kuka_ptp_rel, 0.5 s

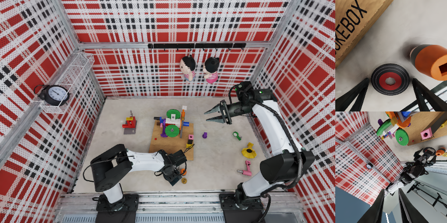R joints 5 92 101 -85 -62 55, 285 -130 348, 4 89 -46, -65 -33 -69, 31. L joints -63 97 48 -31 -3 -12, 142 40 14, 11 -13 -98, -77 -63 0, 93. Camera -126 56 880, 64 0 -77, -1 -100 0

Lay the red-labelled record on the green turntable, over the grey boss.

R: GRIP(30.8)
L: PTP_REL {A1 0.15, A2 -1.42, A3 0.90, A4 -1.88, A5 -0.07, A6 0.01}
L: GRIP(38.0)
